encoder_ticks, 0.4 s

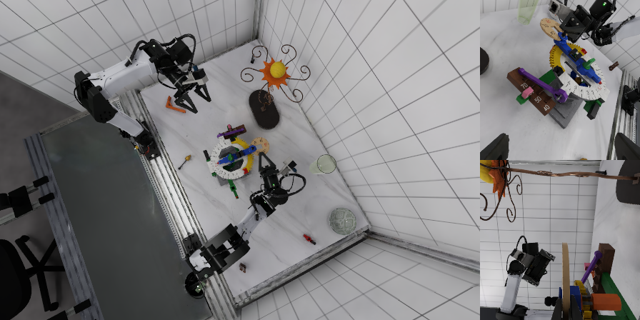R joints 13 121 69 56 -68 92, 447 -45 182, 17 98 1, 2 1 -100, 5. L joints 16 89 77 -72 65 51, 318 232 245, 28 -86 -42, -74 -48 47, 90. Camera 297 -149 976, 8 16 -98, 89 -45 0
2193,3428,2837,2681,1280,3089,5,2225,3061,2929,1234,2791,2628,90

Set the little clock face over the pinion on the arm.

2195,3437,2862,2659,1223,3110,0,2225,3061,2929,1234,2791,2628,90
